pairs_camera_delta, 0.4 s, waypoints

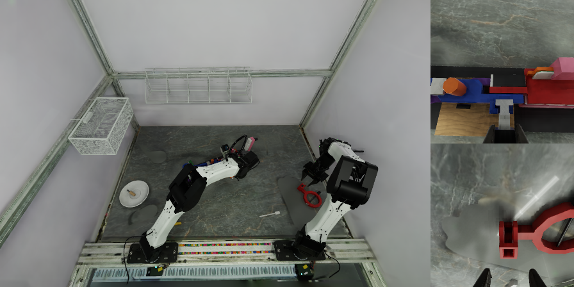R 461 193 880, -22 73 64, 60 62 -51, 35. L 53 107 927, -31 -9 95, 90 -33 27, 18. Camera 871, 1 -64 -77

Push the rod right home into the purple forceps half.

R: position x=+0 y=+1 z=-1 rotation rx=+0.0 ry=+0.0 rz=-0.2 grip=-1 | L: position x=-2 y=+2 z=-1 rotation rx=-1.1 ry=+0.4 rz=+0.3 grip=-15
